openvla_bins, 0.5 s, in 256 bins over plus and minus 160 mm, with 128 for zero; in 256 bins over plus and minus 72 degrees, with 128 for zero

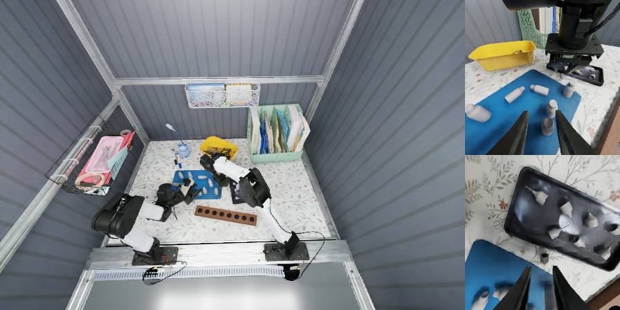R -44 163 966, 23 51 83, 52 65 -55, 30. L -197 185 916, 70 -29 65, 67 58 -46, 41. Camera 892, -1 -63 -77

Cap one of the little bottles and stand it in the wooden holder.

130 137 137 128 128 127 85 127 142 142 125 128 129 114
